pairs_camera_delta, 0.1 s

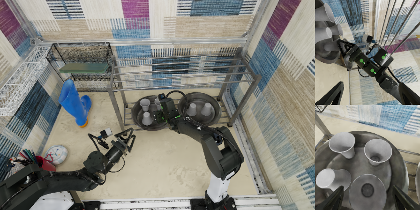R 23 40 943, -27 -16 95, 93 -28 21, 80. L -117 132 753, 59 -70 40, 2 -49 -87, 87. Camera 885, -1 -63 -78

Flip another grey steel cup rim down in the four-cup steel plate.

R: position x=-2 y=+8 z=+14 rotation rx=-0.8 ry=+0.1 rz=-0.1 grip=+1 | L: position x=+0 y=+0 z=+0 rotation rx=+0.0 ry=-0.1 rz=+0.1 grip=-1
